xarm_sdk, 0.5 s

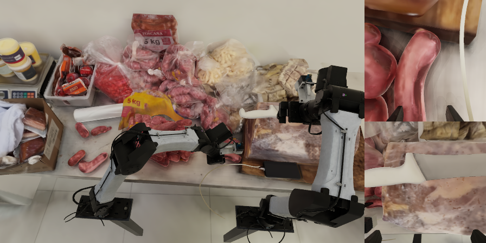R 275 -355 306, 43 0 -90, -1 -100 0, 94. L 231 -150 41, 11 -46 -88, -99 -7 -8, 46. Camera -159 -8 914, 54 4 -84, 6 -100 0
right.set_servo_cartesian([275.1, -354.9, 305.7, -179.9, -25.7, -0.7])
right.set_gripper_position(846)
left.set_servo_cartesian([231.0, -149.7, 41.0, -174.6, -27.6, -88.6])
left.set_gripper_position(412)

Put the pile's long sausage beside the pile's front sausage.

right.set_servo_cartesian([275.1, -354.9, 305.7, -179.9, -25.8, -0.6])
right.set_gripper_position(847)
left.set_servo_cartesian([253.1, -151.9, 44.5, -175.5, -29.3, -84.9])
left.set_gripper_position(414)
